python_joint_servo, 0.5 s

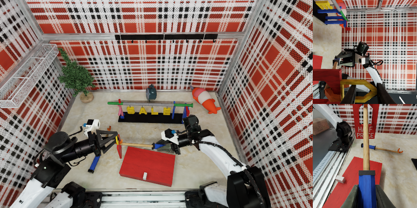R joints 17 73 45 -33 -69 -60, 196 -80 194, -10 94 -32, 99 11 1, 24. L joints -25 34 37 -8 40 -85, 175 104 325, 43 -90 -6, 0 -7 100, 32. Camera -124 -61 882, 65 -1 -76, -1 -100 0
right.servo_j([0.292, 1.273, 0.781, -0.576, -1.202, -1.039])
right.gripper.move(0.024)
left.servo_j([-0.439, 0.594, 0.646, -0.142, 0.695, -1.492])
left.gripper.move(0.032)

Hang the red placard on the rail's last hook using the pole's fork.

right.servo_j([0.291, 1.278, 0.788, -0.601, -1.176, -1.053])
right.gripper.move(0.000)
left.servo_j([-0.189, 0.496, 0.664, -0.257, 0.943, -1.463])
